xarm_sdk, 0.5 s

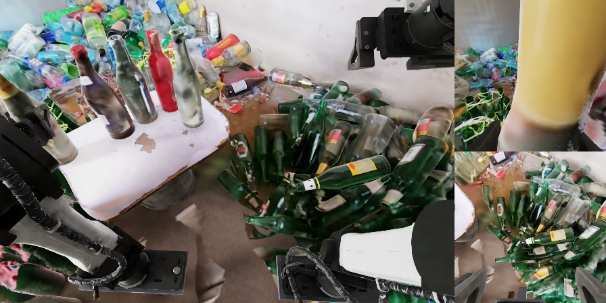R 276 -239 590, 49 1 -87, 3 -100 0, 94. L 282 463 449, 97 21 -11, 22 -97 7, 68. Camera -83 -1 832, 58 3 -81, 4 -100 -1
right.set_servo_cartesian([276.1, -238.8, 590.0, 179.8, -29.4, 1.9])
right.set_gripper_position(850)
left.set_servo_cartesian([282.3, 463.1, 448.5, 147.7, -82.4, 44.5])
left.set_gripper_position(615)

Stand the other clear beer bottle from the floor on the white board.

right.set_servo_cartesian([276.1, -238.7, 590.1, 179.8, -29.4, 1.9])
left.set_servo_cartesian([279.9, 462.8, 437.7, 141.9, -80.8, 50.2])
left.set_gripper_position(246)
